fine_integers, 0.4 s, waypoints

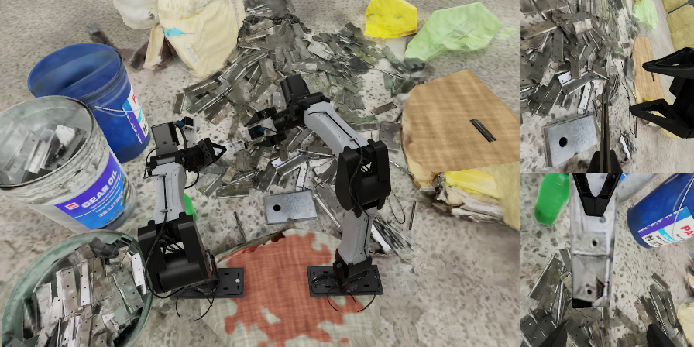R 389 63 344, 11 79 -61, 73 35 59, 61. L 331 153 343, 59 -66 -47, -10 -64 76, 6. Camera -193 44 1030, 54 0 -84, -2 -100 -1
38927,6263,34351,-11019,-23549,-12284,6076,33119,15260,34331,21476,2144,7597,584

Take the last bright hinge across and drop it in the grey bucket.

37847,515,35483,-15205,-22449,-11137,6122,30165,20772,39682,22832,2396,9761,0
